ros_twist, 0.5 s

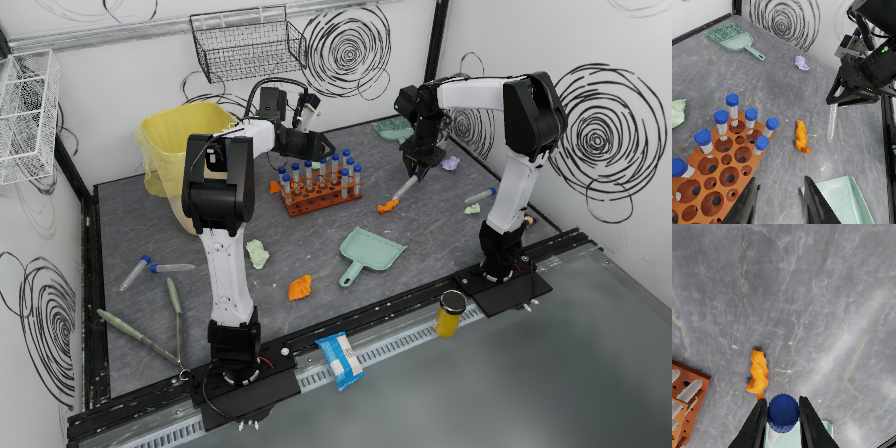R 296 -258 110, 10 -1 -100, -89 -44 -8, 21. L 369 -30 207, 19 -83 -52, -88 -38 28, 30. Camera -439 297 792, 66 -29 -69, -40 -92 0

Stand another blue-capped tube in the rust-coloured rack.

right_twist: {linear: {x: 0.028, y: 0.063, z: 0.040}, angular: {x: -0.25, y: -0.22, z: 0.08}}
right_gripper: {position: 0.007}
left_twist: {linear: {x: -0.047, y: 0.104, z: 0.032}, angular: {x: 0.15, y: 0.35, z: 0.42}}
left_gripper: {position: 0.030}
